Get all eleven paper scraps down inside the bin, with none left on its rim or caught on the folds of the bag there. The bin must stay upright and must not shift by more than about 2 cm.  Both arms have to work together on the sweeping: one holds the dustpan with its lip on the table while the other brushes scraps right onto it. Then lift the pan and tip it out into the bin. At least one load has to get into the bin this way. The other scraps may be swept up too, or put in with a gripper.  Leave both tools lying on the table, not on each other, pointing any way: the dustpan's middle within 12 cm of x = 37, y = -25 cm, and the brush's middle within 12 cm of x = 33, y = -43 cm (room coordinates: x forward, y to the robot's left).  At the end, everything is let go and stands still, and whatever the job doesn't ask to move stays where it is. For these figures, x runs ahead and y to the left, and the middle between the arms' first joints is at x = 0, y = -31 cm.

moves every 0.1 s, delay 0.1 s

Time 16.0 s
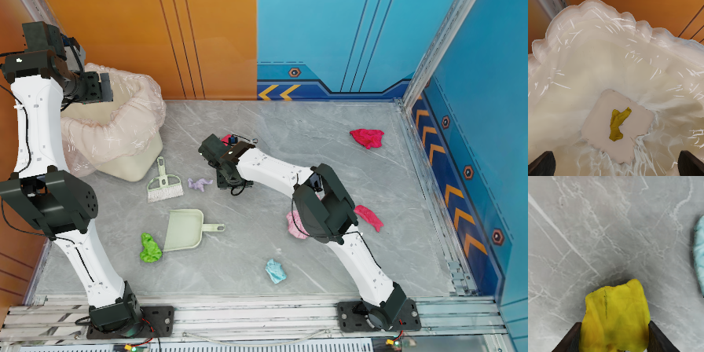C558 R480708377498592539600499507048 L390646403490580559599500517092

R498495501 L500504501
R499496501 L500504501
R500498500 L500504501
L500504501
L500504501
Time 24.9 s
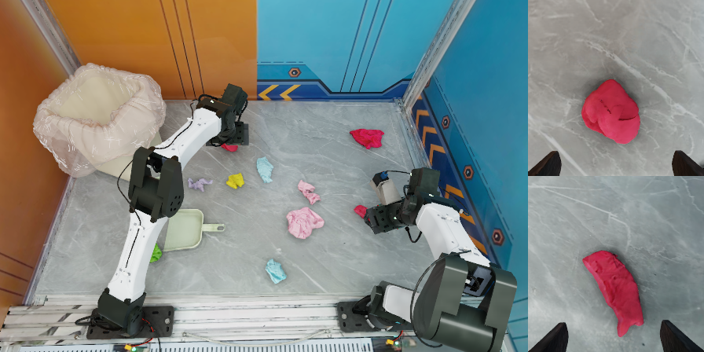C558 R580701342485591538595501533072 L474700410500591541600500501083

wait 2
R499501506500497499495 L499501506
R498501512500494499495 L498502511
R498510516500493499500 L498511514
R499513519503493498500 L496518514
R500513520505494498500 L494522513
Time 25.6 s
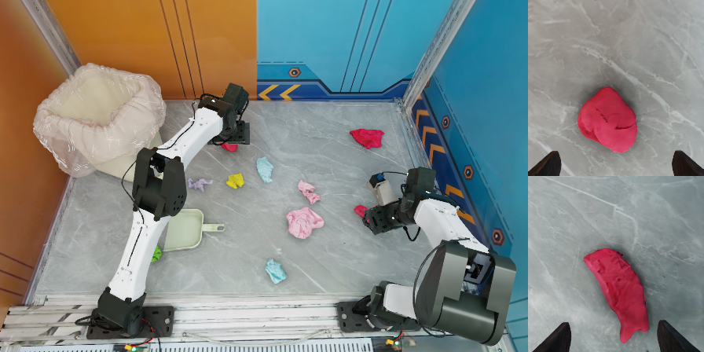C558 R580705343483593533593504536067 L474702412500591540600500501083

R500512519505494498500 L495518514
R500509514504495499500 L497509515502501498500
R499508511504497499500 L499504512503501498500
R499506508504498500500 L501502511504501498500
R499507506503498500500 L501504509504502499500
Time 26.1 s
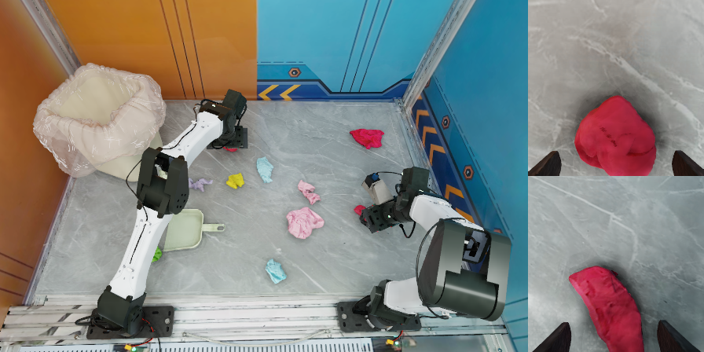C558 R580710346483592534592502540067 L472710413499593538600500503083

R499507505 L500507507503502499500
R499506505 L499510505
R499506505 L499509506
R499505505502499500495 L500505506502501499495
R498504503501499500495 L499503506502501500495
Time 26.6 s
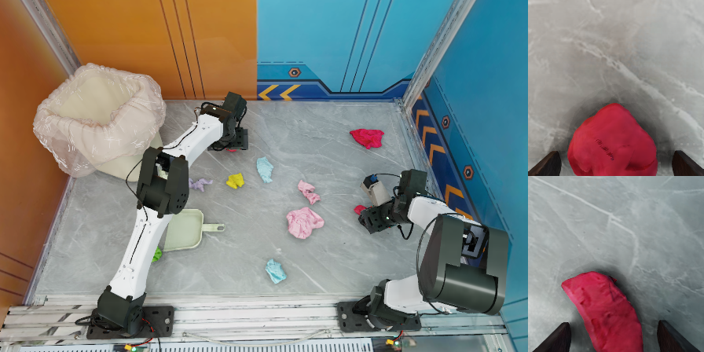C558 R580712347483592536591501541067 L473712414499592539600500503083

R499504500500500500494 L498504504501501500494
R499505499499500500494 L498504504501501500494
R499505499499500500494 L498504504501501500494
R499505498499500499494 L498504504501501500494
R500505498499500499494 L498504503500501500494
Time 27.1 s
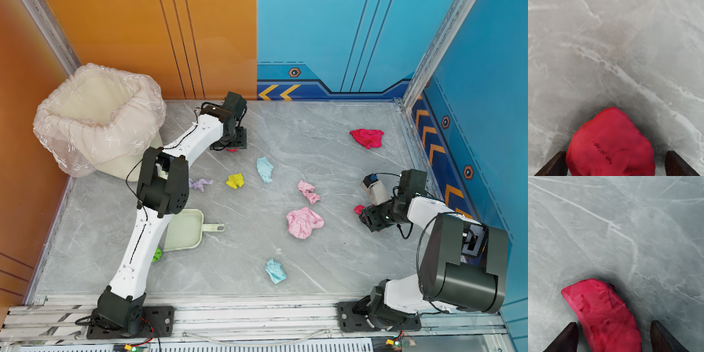C558 R580712349482591538591501542055 L473712415500592540600499502072

R500505497498500499494 L498504501500501500494
R501505496498500499494 L499503500500501500494
R501505496498501499494 L499503500500501500494
R502505496497501499494 L499503498499500500494
R502505495497501499494 L500503498498500500494
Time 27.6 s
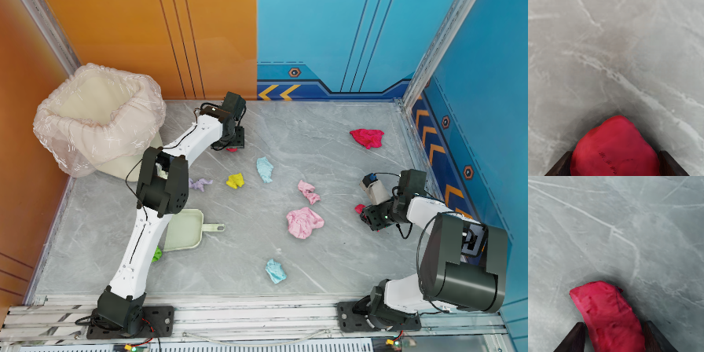C558 R579712349481590539591501542046 L472713416500591542600500501061

R502505495497501499494 L500503497498500500494
R502505495497501499494 L501503497498500500494
R501505495497501499507 L501503497498500500494
R502505495497501499500 L502502496498500500494
R502505495497501499500 L502502496498500500494
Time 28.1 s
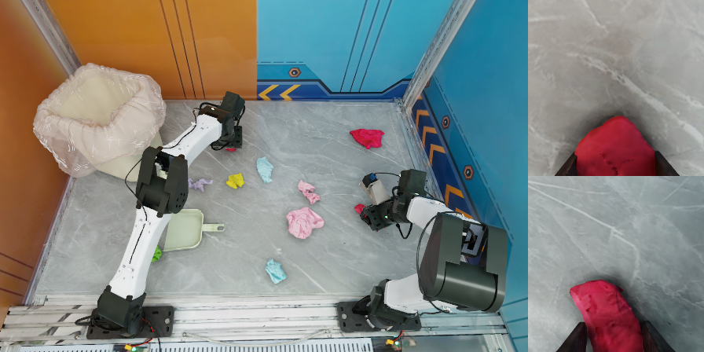C558 R579712349481590539591501542043 L472713417499591542600500502052

R501505495497501499500 L503502496498501500495
R501505495497501499500 L502502497499500500495
R501499495497501499500 L502492497499500500507
R501494495497501499500 L501481497
R502487495497501499500 L497466497
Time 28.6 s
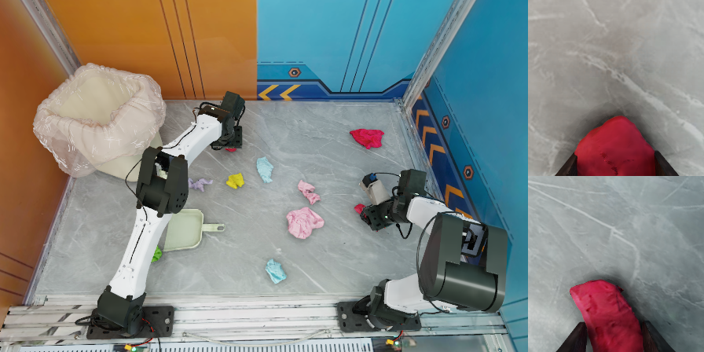C558 R579712349481590539591501542043 L472713416499591541600500502051

R502480495497501499500 L494452498
R502473496 L492442500505498500500
R502473500 L494451501505499500500
R490462506503502500500 L487437499508498501500
R479455508503503500500 L480416498511497500500
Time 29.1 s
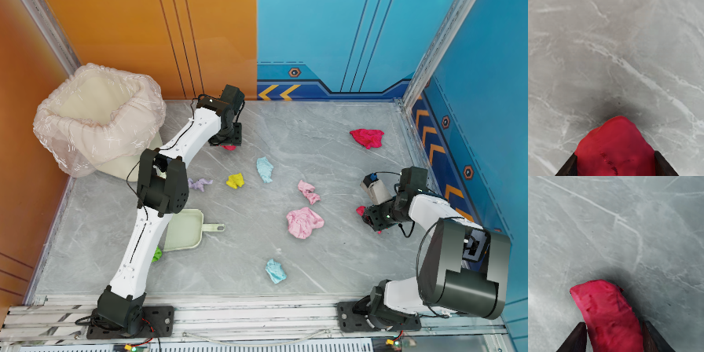C558 R579709346483593533591502542043 L471707413499594535600500501051

R481459508503504501500 L482419501512497500500
R491469507504505501500 L485427506513497499500
R490479504502507501500 L483431505513497500500
R482480504501507501500 L480433502512497501500
R474475508503507501500 L475425499513496501500
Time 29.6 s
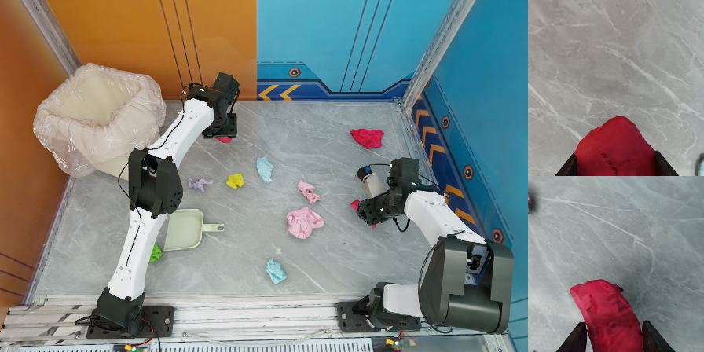C558 R572702347484593533591501541043 L468694411499593536600500502051

R483475509504507501500 L478428502514496501500
R492475511505508501500 L481433504514497501500
R489477511505509501500 L480434502514497502500
R480477511505509501500 L476432499513497502500
R471476512506508502500 L471423497515496502500
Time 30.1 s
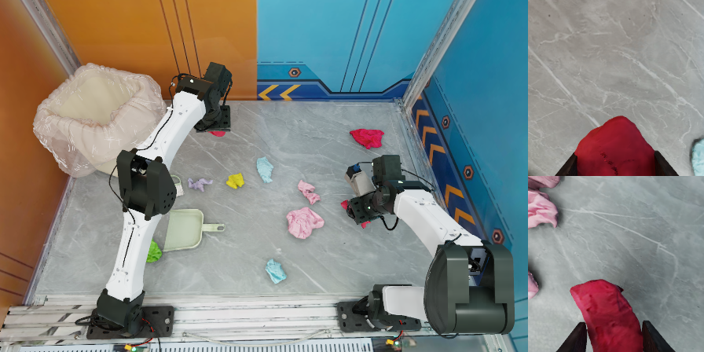C558 R565701347486594531593501538043 L464684409499592538600500504051

R481476513506508502500 L474426500515497501500
R490477513506508502500 L479432501515497501500
R487478513506509502500 L478434499515497502500
R478479512506509502500 L473434496514497502500
R469480512505508503500 L468426493515496502500
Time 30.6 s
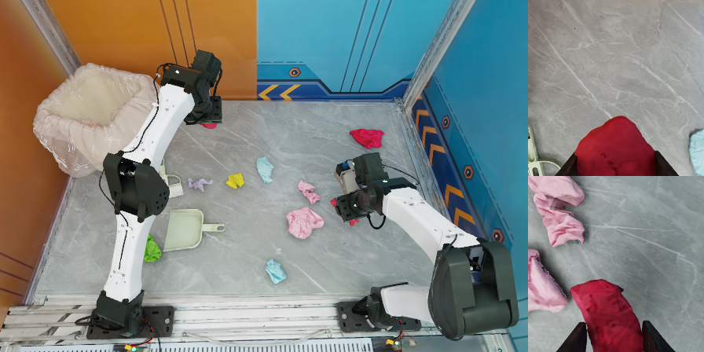C558 R557699347489594532594500534043 L459672407498591542600499506051

R479481512505508503500 L471431496515497502500
R488482513505508503500 L477438498515497502500
R485482512505509503500 L475439496515497502500
R476482513505509502500 L470437494515497502500
R467482513505509503500 L462429492516496502500
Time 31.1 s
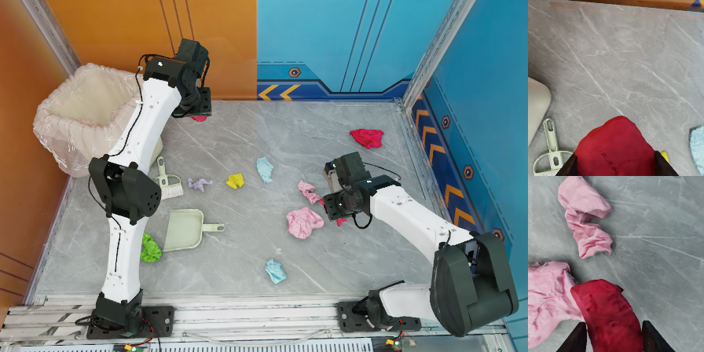C558 R548698348490594532596500529043 L453662406497589546600499508051

R477482513505508503500 L467435493515496502500
R487482512505508503500 L475444494514497502500
R484482512505509503500 L474446494514498502500
R474483512505509503500 L465444493514498503500
R465483512505509503500 L455439492515496502500
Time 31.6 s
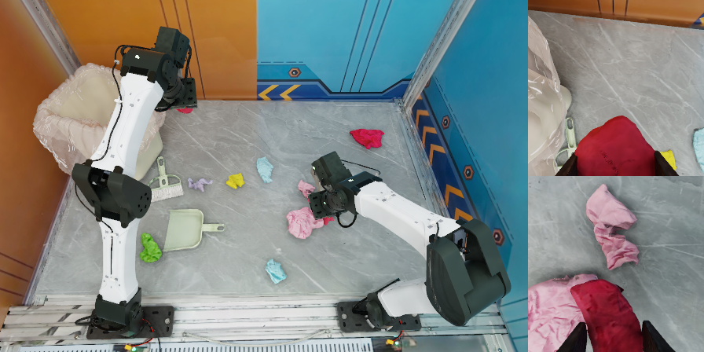C558 R539698348492594533597499525043 L444652404495586551599499511051

R475483511505509503500 L462444493514497502500
R475482512505510503500 L463447494514497501500
R473483511505511503500 L463450495513499501500
R466484512505511503500 L458450496514499501500
R463484510505511504500 L451451496514498501500
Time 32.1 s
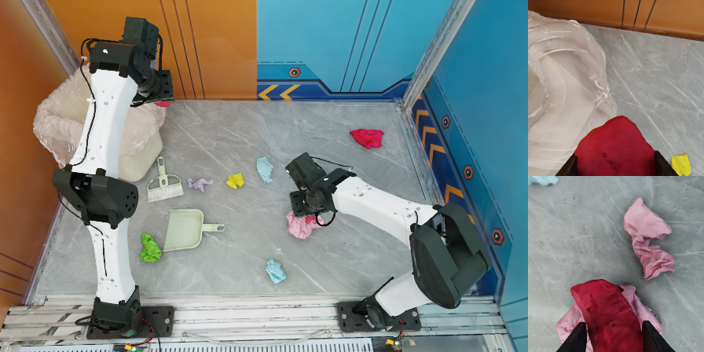C558 R528698349495594534598498519043 L430646403493584553599499515051

R465484510505512504500 L450453497514497502500
R466484510505512504500 L453455498514498502500
R465485510505512503500 L455460500514499502500
R465486510504512503500 L454463501514499502500
R465486509504512503500 L454465502513499503500
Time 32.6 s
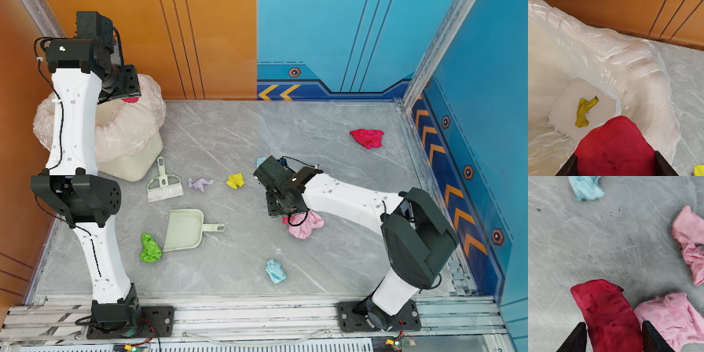C558 R513698350497594535599498512043 L411643403490583554598498521051

R466488509504512503500 L456471504512499503500
R466489508504512503500 L459478506511500503500
R467490507504511503500 L462488509509500503500
R466493507504511503500 L472498510506500504500
R468495507505511502500 L483502510505500505500
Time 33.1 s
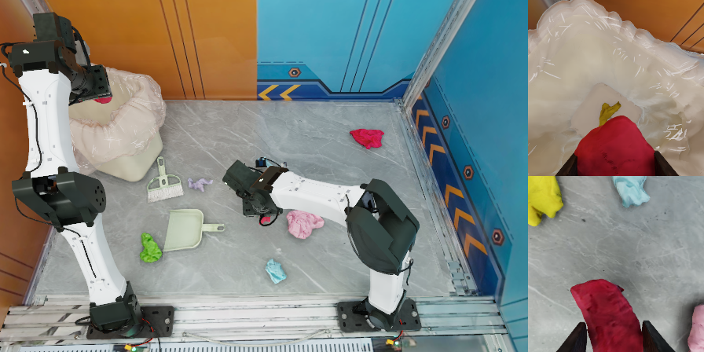C558 R498700350500593536600498503043 L394643403489583555597496525051

R471496507505511502500 L491504510504501505500
R482493507504509502500 L493494509506501505500
R488493507504508502500 L494483509510500506500
R491494508504507502500 L495480509511500506500
R490495509504506503500 L495480507510500505500
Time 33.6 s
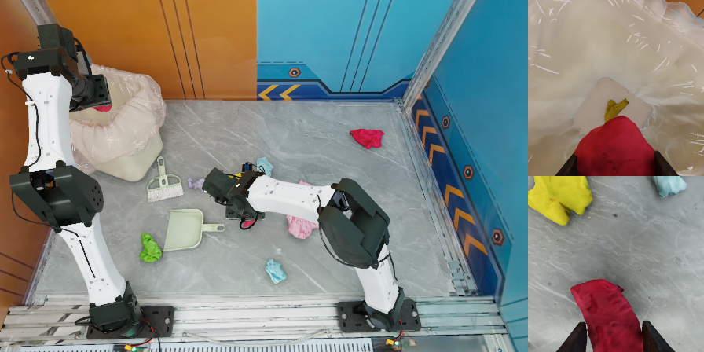C558 R489705350503593537600498496043 L392653403490586550597497524051

R490496507504505502500 L494471505512500506500
R490493508504504503500 L494465506513500506500
R490491509505503504500 L495466504513500506540
R491491510505503504500 L495463503513500506540
R492492510505503504500 L495463503513500506525
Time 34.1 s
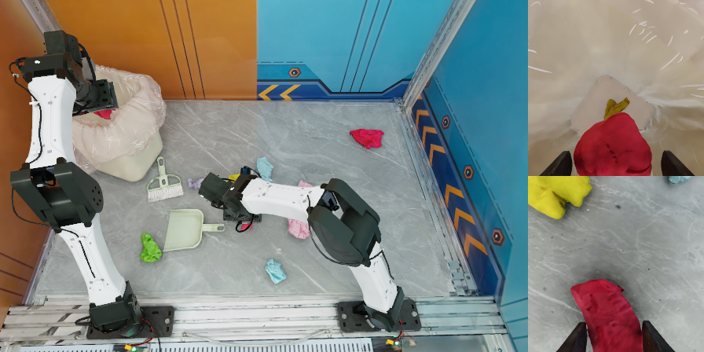C558 R488708350506593536600497493043 L392657404490587549597497524078

R494496509504502503500 L496461502512500506500
R495494508504502503500 L496462501511500505500
R496492507504502503500 L496464500511499505500
R497490507504502502500 L496470500509499504500
R497490507503502502500 L497480501506499503500
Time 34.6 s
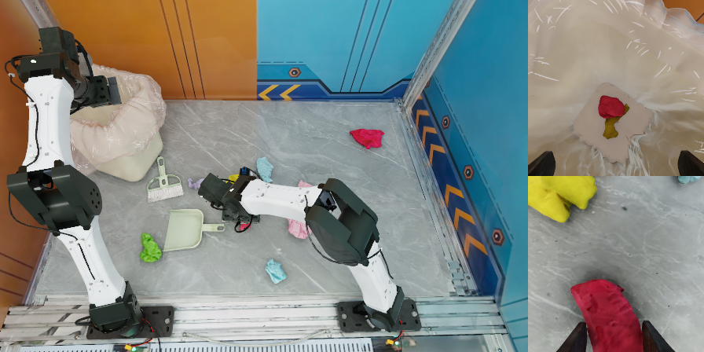C558 R487710351505593537600498493043 L391651405488583555597498523092

R497489507503502502500 L498495501
R497489506503502502500 L499505502
R497489506503502502500 L499507502
R497490506503502502500 L499507502
R497491505502501502500 L500507502
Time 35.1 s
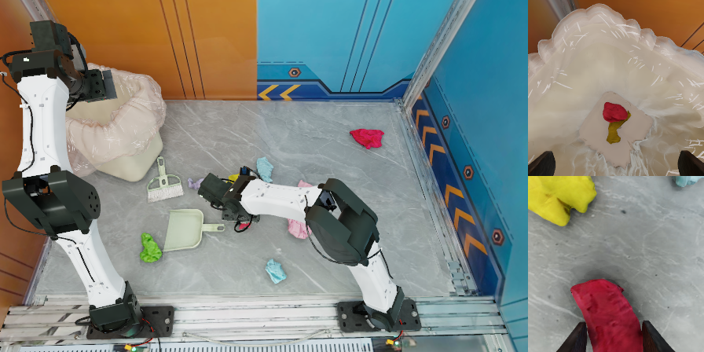C558 R487709351505592538600498492043 L391645404486580559597499524092

R499494502 L500507502
R500496501 L500506502
R500497500 L500506502
R500497500 L500506502
R500497500 L500504500
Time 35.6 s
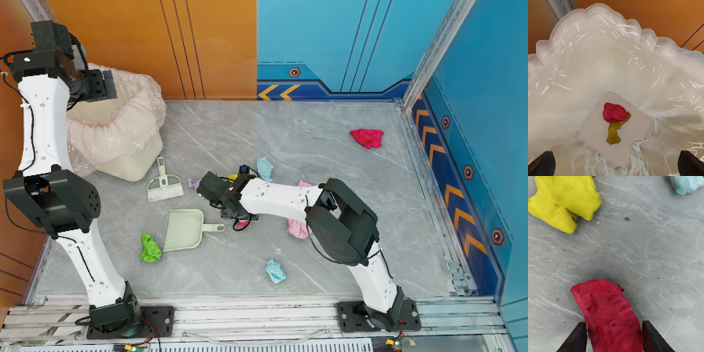C558 R486708352504592540600499491043 L391646405486580559597499524092

R500497500
R500497500
R500497500
R500497500
R499497500
R499497500
R499498500
hold
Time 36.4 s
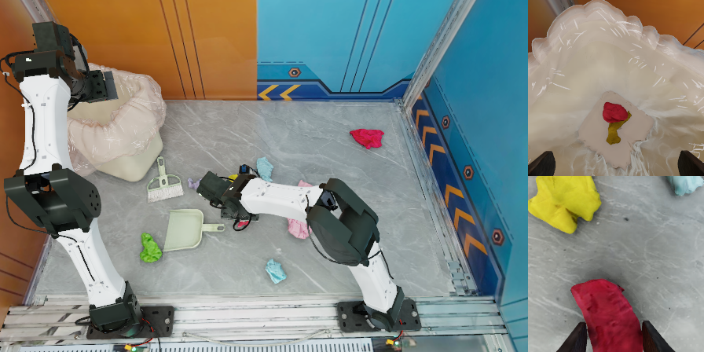C558 R486708352504592540600500491043 L390647405486580558597499524092

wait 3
R500505500500500500490 L503490497501500501500
R500510500 L505481495502500503500
R500514500500500500460 L515474491502501503500
R500517499500500500460 L525472487501502503500
R501518499500500499460 L534478482499502503500
